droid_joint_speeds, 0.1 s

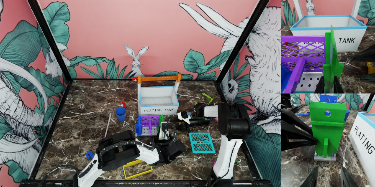R joints -2 119 61 -38 -73 -100, 321 -151 67, 0 96 -29, 100 2 6, 39. L joints -72 124 66 16 -68 -40, 281 -79 81, 96 1 -27, 1 -100 0, 14. Camera -136 48 887, 64 -1 -76, 0 -100 1

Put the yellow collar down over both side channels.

[0.00, 0.00, 0.00, 0.00, 0.02, 0.02, 0.58, 0.00, 0.00, 0.00, 0.00, 0.00, 0.00, 1.00]
